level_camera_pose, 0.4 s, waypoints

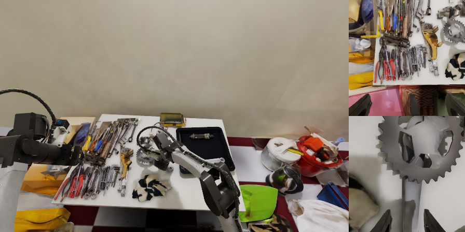R -48 807 444, -29 92 26, 37 -14 92, 41. L -364 546 322, 1 88 47, 100 0 -4, 93. Camera 858, 3 71 70, 100 -4 0
R488702361471592526537486592041 L409637331501588547600500496093

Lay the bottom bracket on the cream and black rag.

R506687372475591533529474592048
